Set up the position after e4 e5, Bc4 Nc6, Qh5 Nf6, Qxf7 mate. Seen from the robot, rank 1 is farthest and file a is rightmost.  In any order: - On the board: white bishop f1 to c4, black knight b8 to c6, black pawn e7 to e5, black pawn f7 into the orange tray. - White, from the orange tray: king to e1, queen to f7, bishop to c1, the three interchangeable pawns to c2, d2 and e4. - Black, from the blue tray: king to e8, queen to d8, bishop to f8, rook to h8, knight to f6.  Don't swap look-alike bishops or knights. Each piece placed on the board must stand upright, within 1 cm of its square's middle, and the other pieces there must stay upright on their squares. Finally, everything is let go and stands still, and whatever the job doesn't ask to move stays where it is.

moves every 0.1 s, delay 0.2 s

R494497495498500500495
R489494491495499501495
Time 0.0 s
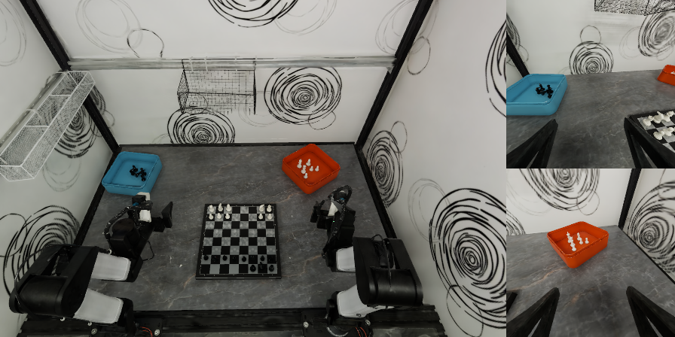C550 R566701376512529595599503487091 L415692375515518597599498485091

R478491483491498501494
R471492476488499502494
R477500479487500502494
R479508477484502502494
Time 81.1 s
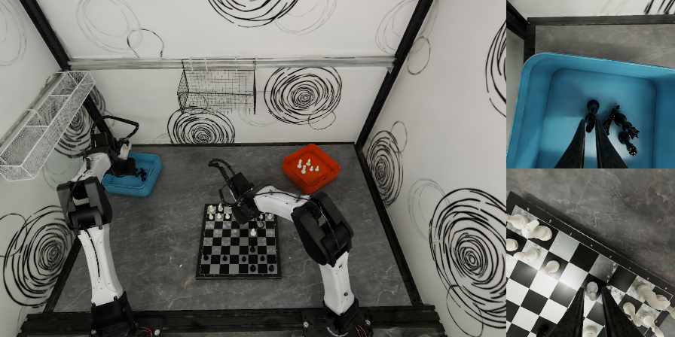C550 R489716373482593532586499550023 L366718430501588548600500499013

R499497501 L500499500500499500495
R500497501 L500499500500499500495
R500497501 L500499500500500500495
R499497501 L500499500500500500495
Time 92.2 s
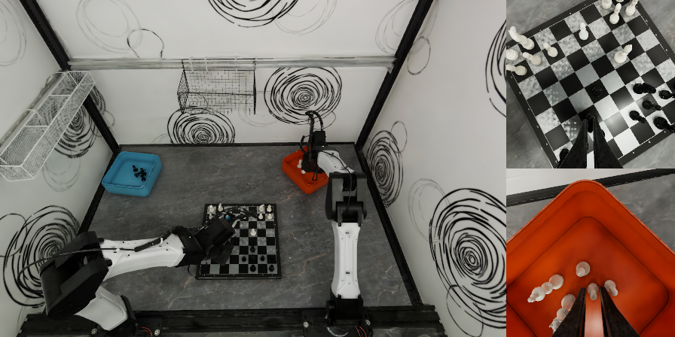C550 R562719433509586551599500483019 L473714342525588541586499449008

R500500500500500499495 L499500500500500500516
R500500500500500499495 L499500500500500500516
R500500500500500500494 L499500499500500500510
R500500500500500500495
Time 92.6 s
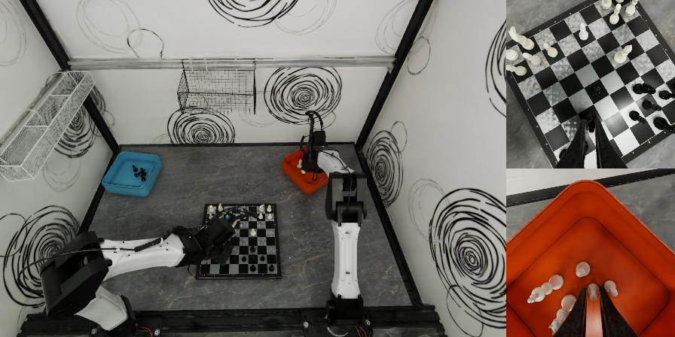C550 R562719433509585551599500483015 L473714342525588541586499449018

R500500500500500500495
R500500500500500500495
R500500500500500500495
R500500500500500499495
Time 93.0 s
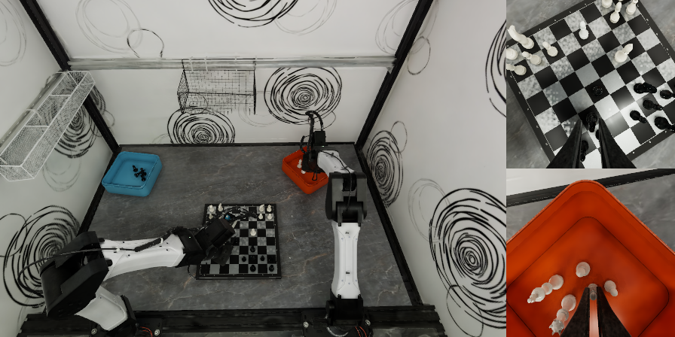C550 R562719433509585551599500483008 L473714342525588541586499449023

R500500500500500499495
R500492500500500500507 L500491500
R500484500 L500484500
R500473500 L500474500
R500462500 L501463501
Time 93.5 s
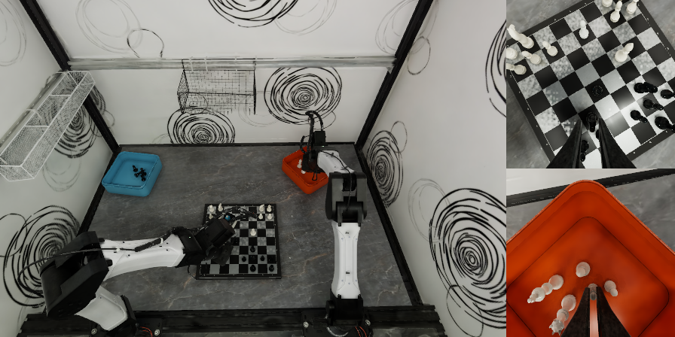C550 R562719433509586551599500483008 L473714342524588541586500449023

R497446497 L492455512501497499500
R493435492 L479455521501495499500
R483439481 L467467527500494501500
R476440474 L462477527499494502500
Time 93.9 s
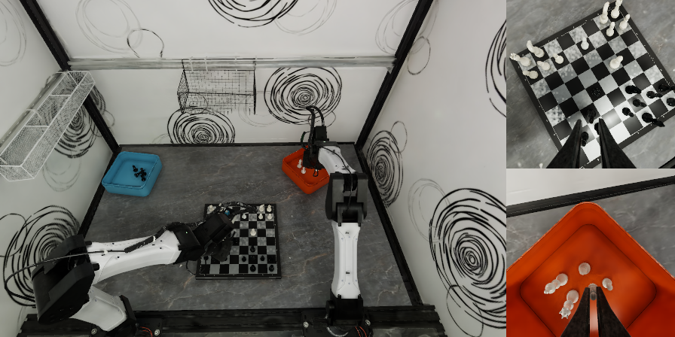C550 R562713434509586550598500483008 L472705344525587542587499451023

R467444469503499499500 L466483524498496502500
R474456476503500499500 L480486514
R475469475 L482485517499500499500
R476479473 L480485520500500499500
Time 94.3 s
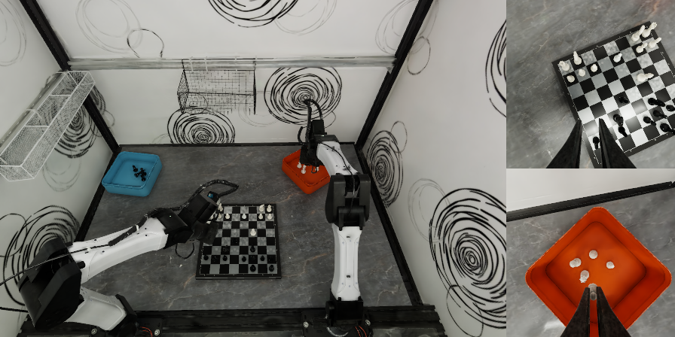C550 R555702427508587550599500484008 L460700354518588544592501461023

R472483467 L475484526500498498500
R477476479505501499500 L481485521
R474469483508501500500 L483487520500500499500
R474469482508502500500 L481490522500499499500
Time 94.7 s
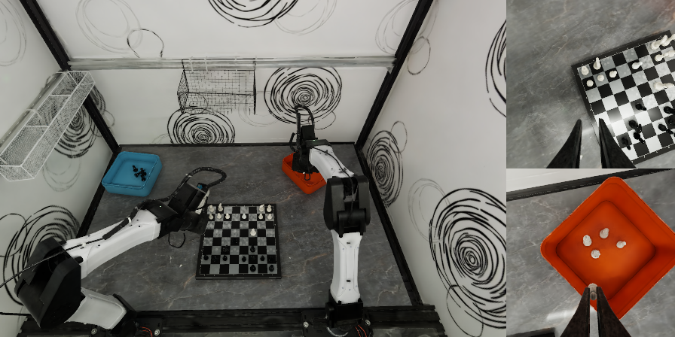C550 R547703417509589545599499484008 L451699361516588545594500467023

R472472475507502500500 L476491527500498499500
R476474481506501500500 L481494522
R475475481507502500500 L482494522499499499500
R476476480507503500500 L481493525500499499500
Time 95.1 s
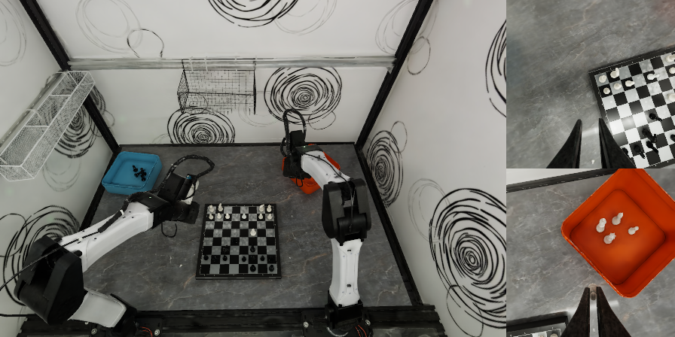C550 R538702410508588546599499484008 L443697368513588546596500472023

R473478473506503499500 L477492531500498499500
R477477480506502500500 L481493524
R477478480506502500500 L482494523500499499500
R478480479506503500500 L481494524500499498500
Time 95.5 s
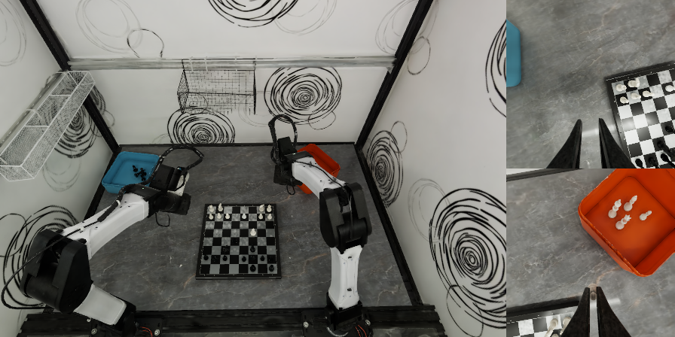C550 R529701402508588547599499485008 L434697376510588547598501478023

R474483473505503500500 L476493530500498498500
R478481479505502500500 L481493524
R478483479505502500500 L482494524501499499500
R479485477505503500500 L481494524500498499500
